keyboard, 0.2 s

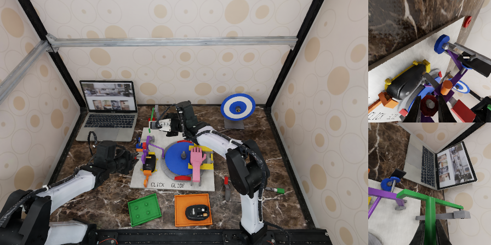R -111 686 576, -77 44 46, 3 -69 72, 14. L -220 784 456, 47 63 62, 4 -72 69, 23. Camera 879, 0 76 65, 100 0 0

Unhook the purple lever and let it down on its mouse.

R> d1 f23 w11 i2 x2 L> f11 s5 i1 x1
